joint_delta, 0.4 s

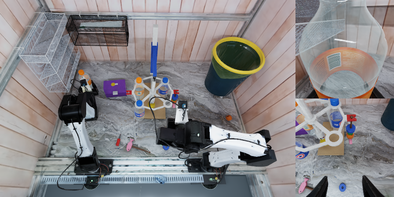R joints 83 74 83 -90 48 81, 148 -114 282, 74 1 -67, -2 -100 -3, 50. L joints 8 123 40 81 -10 -1, 484 400 94, 95 31 -3, 31 -95 0, 56. Camera -130 20 947, 50 -1 -86, -1 -100 1

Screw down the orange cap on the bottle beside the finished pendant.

R495515501496502529499 L423376432444386498459
